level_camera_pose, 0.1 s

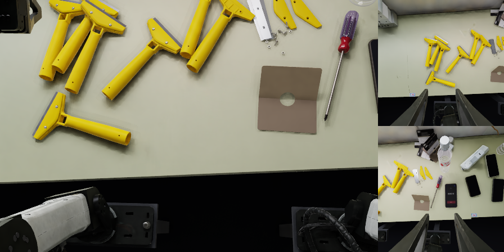R 284 393 279, -1 89 46, 100 2 -2, 47. L -270 396 281, 0 90 44, 100 2 -4, 50. Camera 697, -9 96 28, 100 9 0
R571598320499589546600502498047 L433599320500590544600502496050

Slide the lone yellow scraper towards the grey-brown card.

R568603323496592539599499513028 L433605320500592540597510477044
